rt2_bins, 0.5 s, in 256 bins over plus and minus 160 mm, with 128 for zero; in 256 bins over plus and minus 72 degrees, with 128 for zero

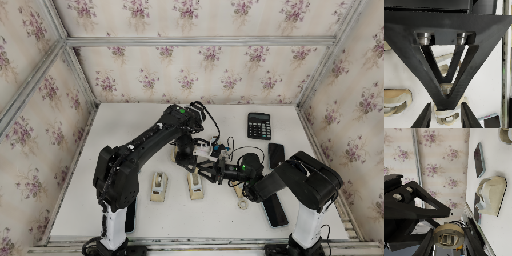R 265 19 151, 16 99 -1, -2 -1 -100, 37. L 270 44 162, -15 -21 -97, -98 17 11, 37. Camera -135 59 870, 64 -2 -77, -1 -100 1

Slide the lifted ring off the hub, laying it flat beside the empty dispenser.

0 128 128 128 128 128 128 183 124 122 128 128 128 128 185
